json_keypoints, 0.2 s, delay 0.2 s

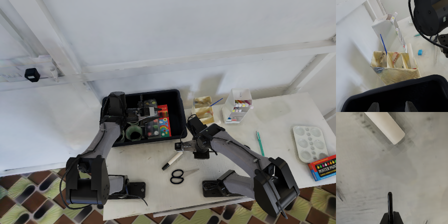R 160 -117 60, 5 6 -100, 100 -3 5, 5. L 287 56 214, 17 -96 -21, -92 -8 -39, 29. Camera -89 15 900, 49 0 -87, -2 -100 -2
{"right": {"points": [153.9, -123.6, 179.3, 148.0, -116.2, 59.0, 172.7, -117.0, 60.3]}, "left": {"points": [266.4, 172.0, 239.4, 264.5, 54.5, 204.8, 309.6, 58.4, 223.8]}}

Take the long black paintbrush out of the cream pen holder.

{"right": {"points": [146.6, -125.9, 150.3, 137.0, -126.5, 30.2, 157.0, -126.8, 30.3]}, "left": {"points": [266.6, 172.0, 239.3, 264.3, 54.5, 204.8, 309.7, 58.3, 224.0]}}
